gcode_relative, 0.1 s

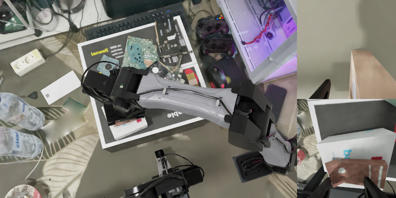R 249 87 288, -2 17 -99, -2 -99 -17, 55. L 17 2 16, -1 0 -100, 1 -100 0, 54. Camera 81 56 1038, 25 -7 -97, -28 -96 0

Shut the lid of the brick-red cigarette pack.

T1 G91 G1 X0.5 Y0.3 Z0.7 A-1.1 B0.1 C-4.0 S49.2
T2 G91 G1 X0.0 Y0.0 Z0.0 A0.0 B0.0 C0.0 S53.6
